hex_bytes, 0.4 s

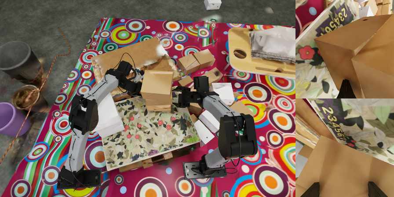R 130 827 425, -67 66 35, -6 42 -91, 64. L -21 844 450, 78 61 -15, 55 -77 -32, 0. Camera 933, -1 89 45, 100 1 0

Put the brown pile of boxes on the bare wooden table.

7796D796F7C47DF7DC4F18CB7096E58388F4767FFF
